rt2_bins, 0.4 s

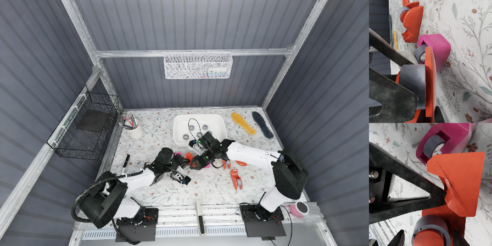R 218 15 109, -2 57 -82, 59 -65 -47, 50. L 244 50 93, 38 -76 -53, -26 46 -85, 9. Camera -121 66 886, 63 0 -77, -2 -100 -1

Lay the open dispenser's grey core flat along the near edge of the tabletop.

0 128 128 128 128 128 128 125 128 128 128 128 128 128 255
